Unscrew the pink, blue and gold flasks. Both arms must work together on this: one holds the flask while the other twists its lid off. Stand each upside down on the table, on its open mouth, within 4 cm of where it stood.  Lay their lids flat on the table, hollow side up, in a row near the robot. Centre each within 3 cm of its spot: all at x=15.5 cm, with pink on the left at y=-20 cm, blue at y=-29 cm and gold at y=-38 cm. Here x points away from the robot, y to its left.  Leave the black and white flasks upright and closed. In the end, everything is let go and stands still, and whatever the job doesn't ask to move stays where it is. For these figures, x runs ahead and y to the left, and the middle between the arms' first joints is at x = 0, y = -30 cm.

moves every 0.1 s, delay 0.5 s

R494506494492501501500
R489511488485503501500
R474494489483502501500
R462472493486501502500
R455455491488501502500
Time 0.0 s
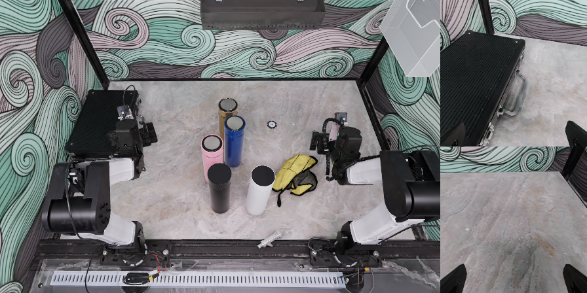C556 R590687394512545589599494489099 L421680393472543586595501530099

R455454485486502501500
R455457475484502500500
R456457470483502499500
R457456465483502499500
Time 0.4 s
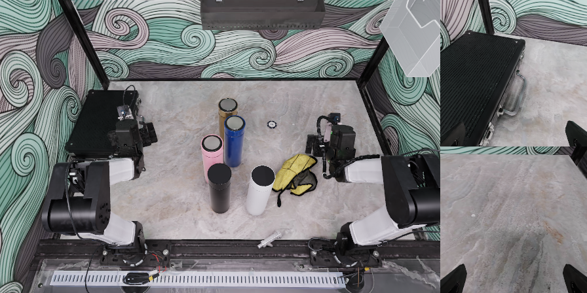C556 R582686392509556583600494493099 L421680393472543586595501530099

R458453463484502499500
R457456461484502499500
R457463460484502497500
R454475458483502495500
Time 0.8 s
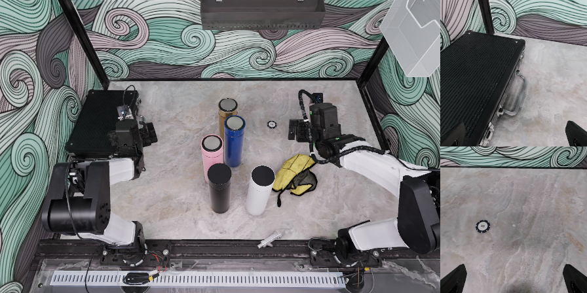C556 R561668391502562578600496500099 L421680393472543586595501530099

R453480457483502494500
R451486457484502493500
R450491457485502492500
R449499457487502492500
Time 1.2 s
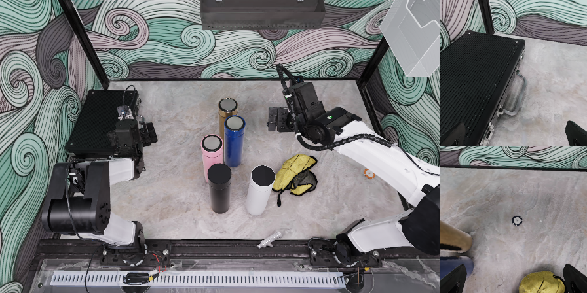C556 R540648383495569572600500507099 L421680393472543586595501530099

R448504458488502492500
R455508462491502493500
R461509467494502494500
R476509475496502495500
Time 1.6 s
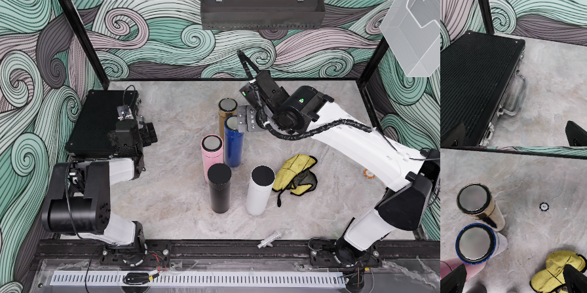C556 R516640372491578561599501514099 L421680393472543586595501530099

R483505483499502496500
R496503491500503496500
R504501497500503496500
R509501501501503496500
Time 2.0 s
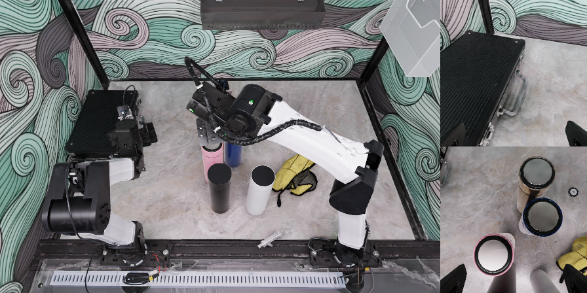C556 R494642359490584553598500518099 L421680393472543586595501530099

R508501502501503496500
R507500502501503497500
R507500502501502497500
R506500502502502497500
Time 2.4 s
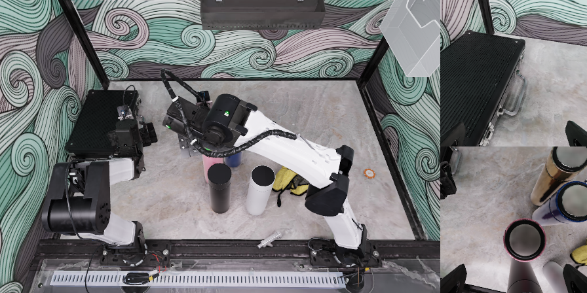C556 R487643354490585551598500520099 L421680393472543586595501530099

R504501502502501498500
R502501502
hold
hold
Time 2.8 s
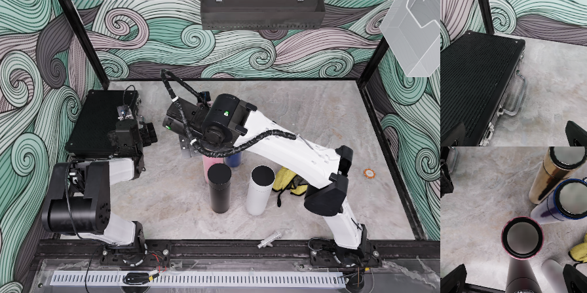C556 R488643354491586551598499519099 L421680393472543586595501530099

hold
hold
hold
R499498500
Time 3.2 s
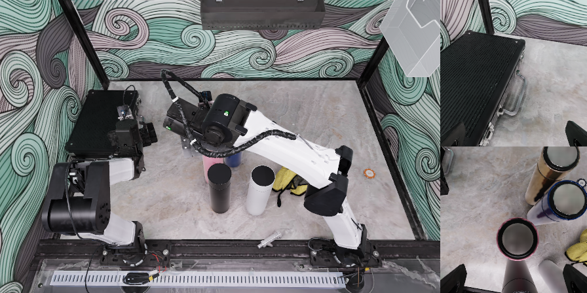C556 R489643355493585553598497517099 L421680393472543586595501530099

R499497500
R500497500
R500497499
R500497499
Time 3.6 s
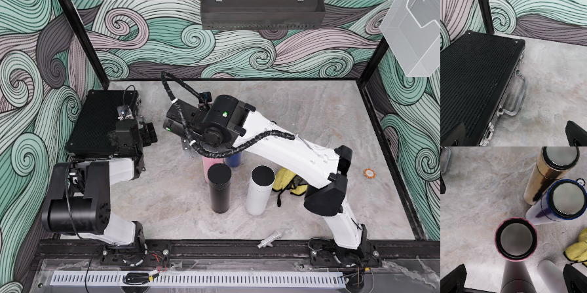C556 R489644355494585552598496517099 L421680393472543586595501530099

R501505503500500500495
R501514507500500500495
R502525512
R501527517
R497524519501500505500
R492521519502499507500
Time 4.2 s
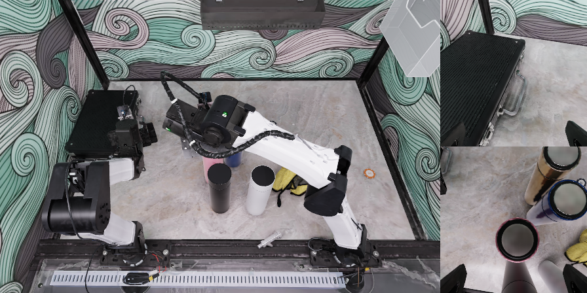C556 R489644355494585553598496517097 L421680393472543586595501530099

R490515514502498507491
R490510510501497506491
R491500506501497506495
R494495503500498505500
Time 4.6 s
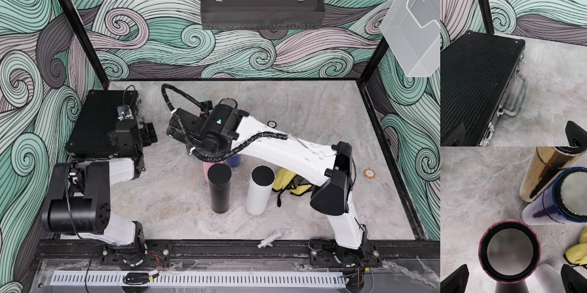C556 R492657359500586551598491515094 L421680393472543586595501530099

R497494501500498504500
R499494499499498503500
R500494499499498502500
R500494499
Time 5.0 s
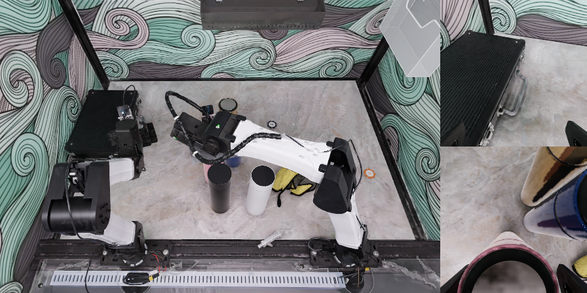C556 R490663362497585553599493516086 L421680393472543586595501530099

R500495499
R500496499
R500498499
hold
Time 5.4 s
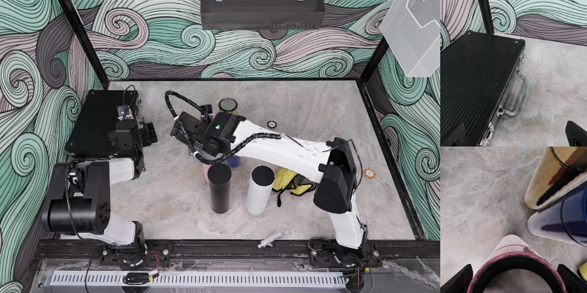C556 R489663363496585553599495516086 L421680393472543586595501530099

hold
hold
R500500500500501500461
R500500500500501500461
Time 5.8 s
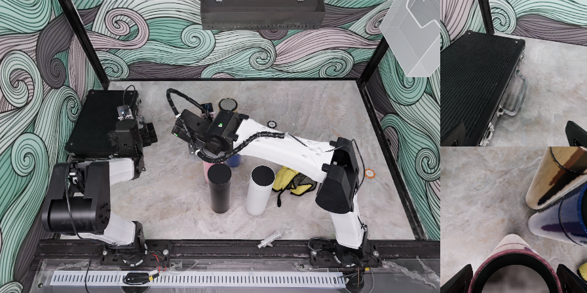C556 R489662363494585552598496517086 L421680393472543586595501530099

R500500500500501500480 L505498500501503496500
R500500500500501500484 L509495501501506492500
R506492497498501497484 L514486501504509487500
R511485495497501494484 L516476500506511482500
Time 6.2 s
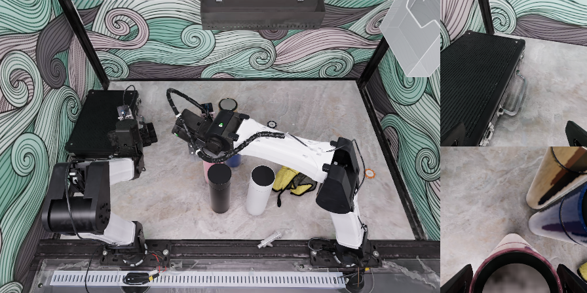C556 R489662363494585552598497518068 L421680393472543586595501530099

R499463500499501505490 L519461500510514477500
R484449506502502517490 L521452499512516473500
R481439512504502529490 L523445498513518471500
R483431515505502537490 L525441496513519470500
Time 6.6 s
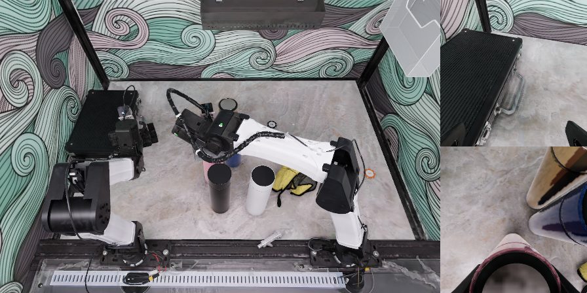C556 R489662362494585552598496518064 L423680392477545586596497527099

R492427515507502543490 L526439492512520470500
R497420515510502548490 L527438488511521469500
R501422512512501551490 L529436484511522470500
R500425512513499552490 L530434481510522470500
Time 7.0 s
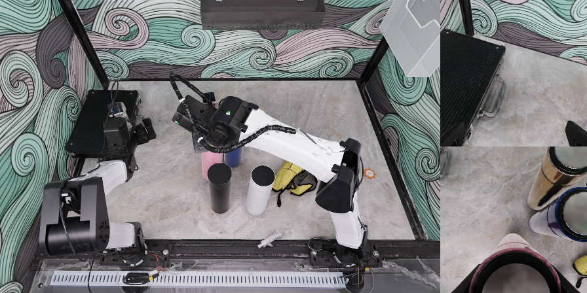C556 R488648363485584552598507518064 L426669392497538592595473514099

R502431511515498552490 L532433477509523471500
R504432511517497553490 L533431474509524472500
R509432507519497554490 L536431471508525474500
R513427504521496555490 L538431469508525475500
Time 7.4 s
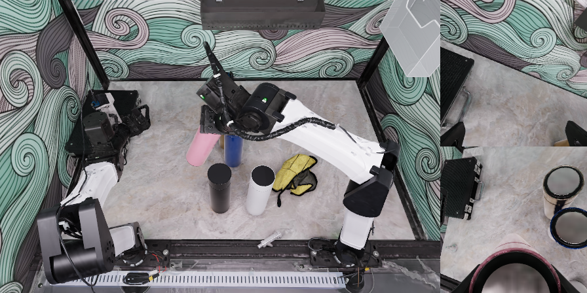C556 R493632366460573556591539514064 L431652389521524595584446495099

R518424499523495555490 L541432467508525478500
R523422495524495555490 L544433465508526480500
R528427490525495553490 L547442465507526484500
R533432486525494550490 L548451467506526486495
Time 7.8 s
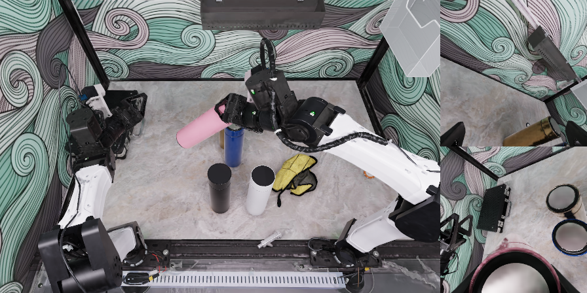C556 R502626368439550562571568516064 L439634383543507590563426476099

R532440485524495543490 L545463471504524489500
R531446484522495537490 L541472474503521491500
R523451484520496529490 L534478479503517493500
R518458485517496523490 L528483483502514494500
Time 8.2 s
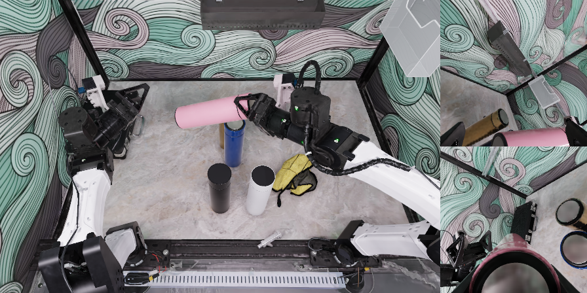C556 R513622369428517568542588522064 L450618375562491578538416460099

R511459486515496517490 L520488488502510496500
R507461487514497514490 L514492491501508498500
R504462488513497512490 L508493493502505499500
R503465488512497511490 L504494495502503499500
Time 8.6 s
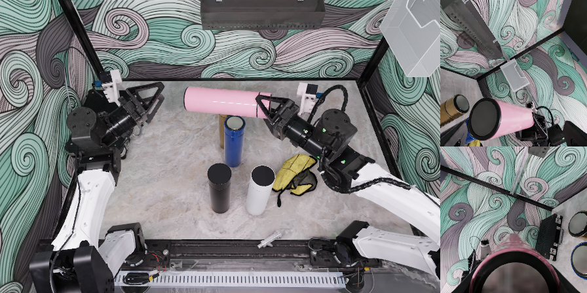C556 R523620369429491569518594530064 L464612367578484561518413454095

R503467489511497510490 L503493496503502500500
R503469490511498509490 L502494496503501500500
R503471491510498508490 L502495497
R503474492509499507490 L502495497
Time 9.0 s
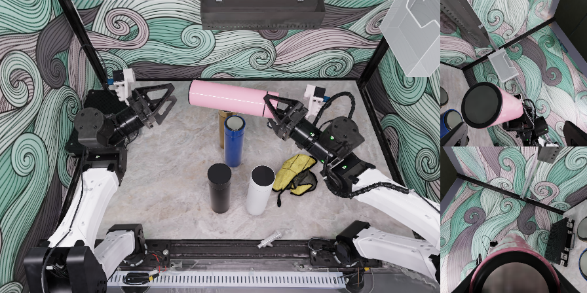C556 R525618368429484568511594534064 L469611365582482554511412454095

R502479494507499506490 L502495497
R502484496506500504490 L501496498
R502489498504500503490 L500496498
R501494499 L500497499
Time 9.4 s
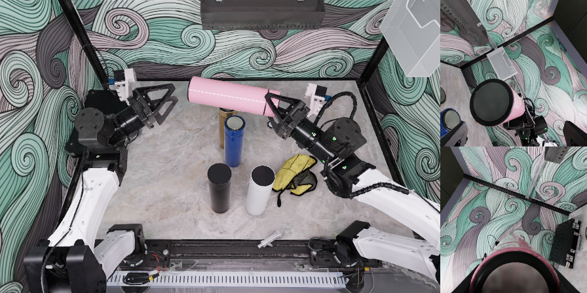C556 R525615367429479567507593537064 L469611365582481553510412453095

R500498500 L500497499
L500498499
R500502501 L500498499
R500502502 L500498499
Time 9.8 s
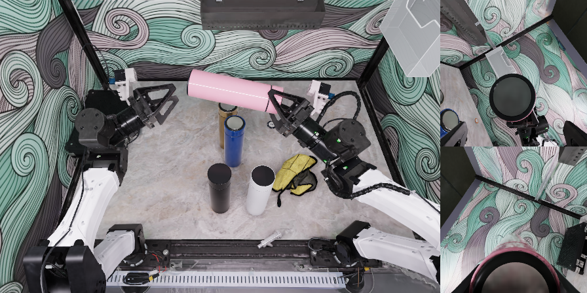C556 R525611365429472565503591542064 L470610364583481553510413452095

R500502501 L500498499
R499502501 L500498499
R499502501
R499502501
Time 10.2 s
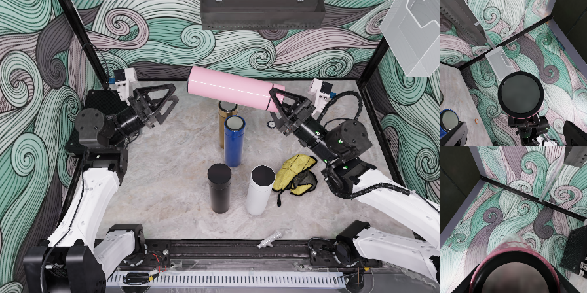C556 R525609365429470564502590543064 L470610364583480553510413452095

R500502501
R499502501
R500502501
R500502501
R500502501
hold
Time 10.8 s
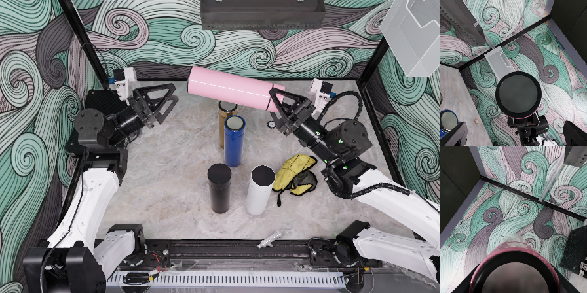C556 R525610365429471564502590543064 L470609364583480552510413451095

hold
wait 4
L508499504499503500500
L516497507499505500500
L526496513498508501500
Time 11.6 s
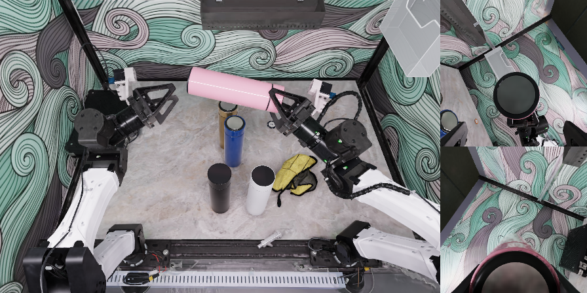C556 R525610365429471564502590543064 L470609364583480552510413451095

L530498517496509501500
L531499519496509501500
L530500519495508501500
L524501517495506501492
L518502514496504501492
L509504510497501501460
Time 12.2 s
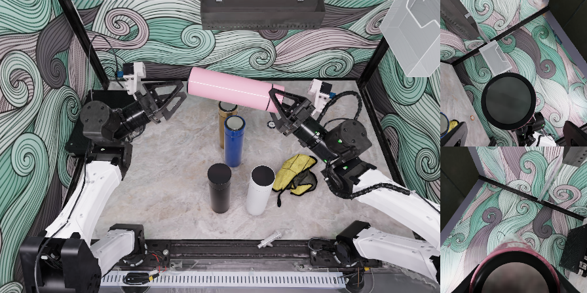C556 R525610365429471564502590543064 L478606366588481544506414450095

L504506508497500500460
L501505505498500500477
R499502501 L501504504498500500483
R499502501499501499525 L500504501498500500483
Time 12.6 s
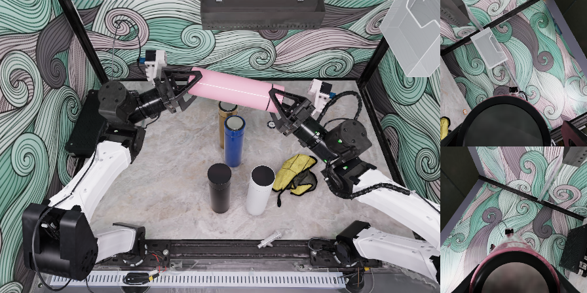C556 R525610365429471564502590543064 L487605370592482535502413452087

R500502501499501499525 L499505499498501499483
R502503501501496496519 L499504499
R502506500502492492500 L499503499
R503508497505485488500 L498502500
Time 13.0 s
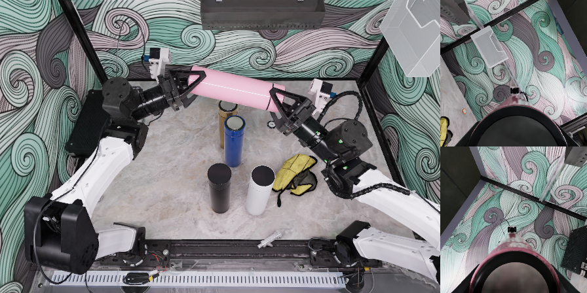C556 R525609365429470564501590543064 L487605371592483535502412453065

R501510493506479484500 L498501500
R499514490507474481500 L498501501
R497518488506472479500 L498501501
R495522487505471479500
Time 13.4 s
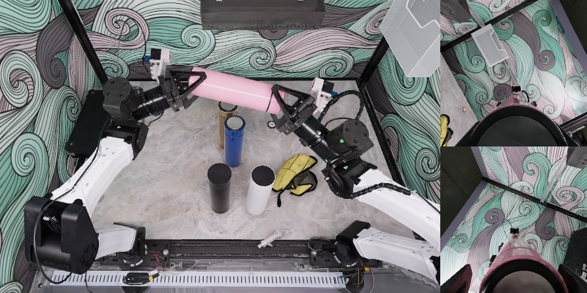C556 R527608366429469563501589545088 L487606370593484534502411454065

R496522486504472480500
R496521487502476484500 L499498499
R496520489500481487500 L500498499
R496519491498487491500
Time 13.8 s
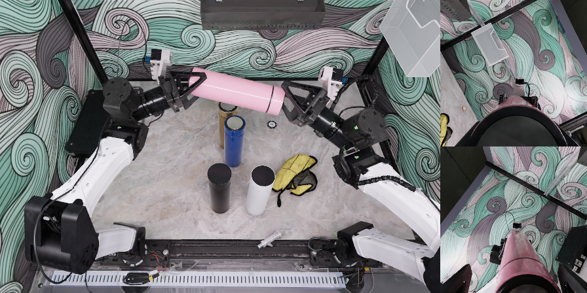C556 R531605366417472548504584555088 L488607370593484534501411455065

R497517496496492493500
R498515499495495495500
R498514502495497496500
R499514503495498497500
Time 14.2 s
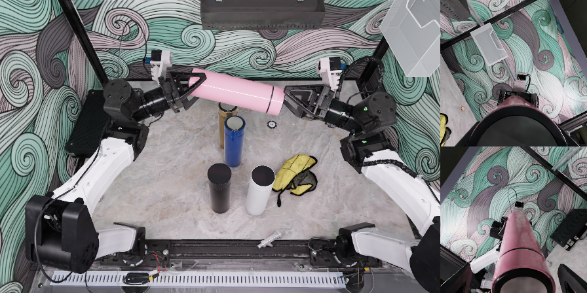C556 R531607363406482528504579562088 L487606370593483534500411454065

R499512504495499498500
R500508503496499499500
R500505502
R500503501
